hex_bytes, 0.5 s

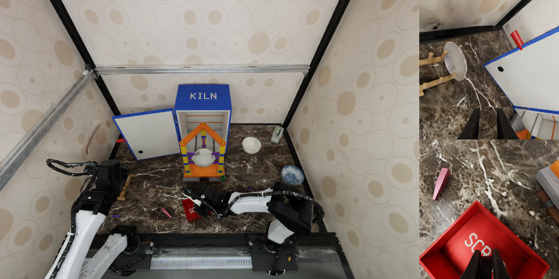R -68 853 308, -57 77 27, 44 0 90, 12. L -385 674 384, -30 59 75, 46 -60 65, 21. Camera 907, 0 77 64, 100 0 0

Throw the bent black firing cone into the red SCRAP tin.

7F48018047FE7F77F7E597FC8027FF800800800C5F
